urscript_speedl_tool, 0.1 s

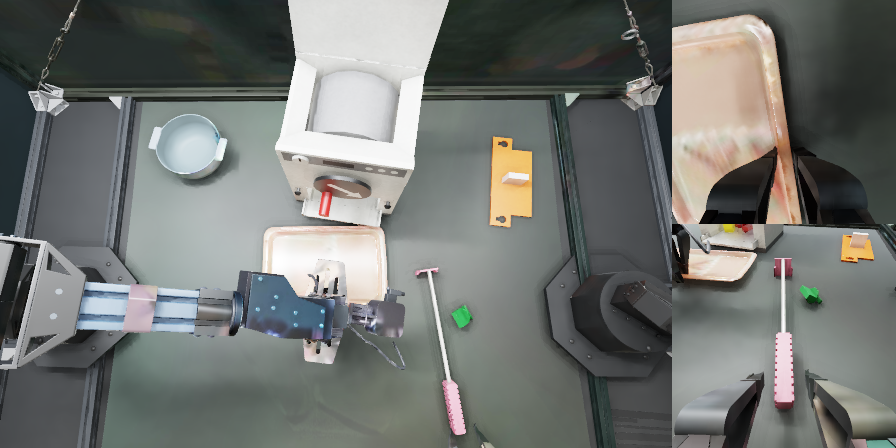R 190 652 -189, -12 51 85, 99 0 14, 33. L -30 681 7, -1 100 6, -13 6 -99, 10. Camera 703, -1 98 22, 100 1 0

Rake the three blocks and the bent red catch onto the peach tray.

speedl(in_tool([0.001, -0.005, 0.033, 0.00, 0.00, 0.00]), a=5) # right
rq_move(95) # right
speedl(in_tool([0.003, -0.013, 0.003, 0.05, -0.02, 0.06]), a=5) # left
rq_move(255) # left
